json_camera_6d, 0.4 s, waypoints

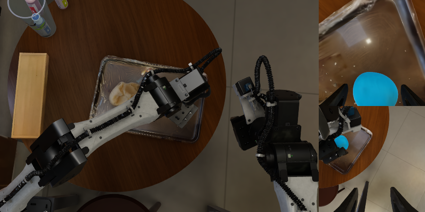R 196 24 924, -19 -28 94, 91 -40 7, 48. L 38 -5 1083, 12 4 99, 77 63 -12, 78. Camera 1091, 0 -19 -98
{"right": {"position": [0.196, 0.024, 0.924], "rotation": [-0.355, -0.875, -0.329, 0.914, -0.399, 0.073], "gripper": 0.048}, "left": {"position": [0.038, -0.005, 1.083], "rotation": [0.627, -0.778, -0.042, 0.771, 0.627, -0.115], "gripper": 0.078}}

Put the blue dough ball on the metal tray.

{"right": {"position": [0.196, 0.024, 0.924], "rotation": [-0.355, -0.874, -0.331, 0.915, -0.398, 0.071], "gripper": 0.050}, "left": {"position": [0.021, -0.027, 0.968], "rotation": [0.599, -0.784, -0.163, 0.771, 0.620, -0.148], "gripper": 0.079}}
